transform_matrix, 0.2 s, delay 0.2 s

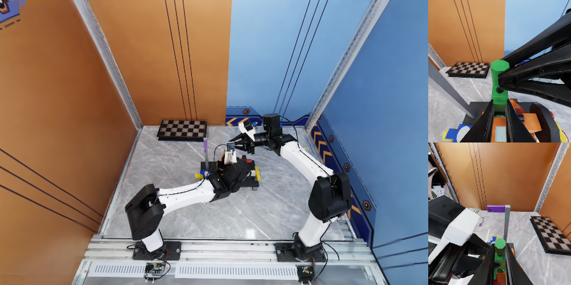R 358 -15 302, -6 98 -17, 100 6 1, 15. L 344 -1 245, 97 2 -25, 2 -100 -1, 18. Camera -131 52 897, 64 1 -77, 1 -100 -1
right matrix: -0.019 0.998 -0.057 0.358 0.173 0.060 0.983 -0.015 0.985 0.009 -0.174 0.302; gripper: 0.015
left matrix: 0.247 0.022 0.969 0.344 0.001 -1.000 0.022 -0.001 0.969 -0.005 -0.247 0.245; gripper: 0.018

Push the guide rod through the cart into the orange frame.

right matrix: -0.023 0.999 -0.046 0.360 0.181 0.049 0.982 -0.017 0.983 0.014 -0.182 0.301; gripper: 0.013
left matrix: 0.245 0.023 0.969 0.344 -0.009 -1.000 0.026 -0.001 0.969 -0.015 -0.245 0.243; gripper: 0.016
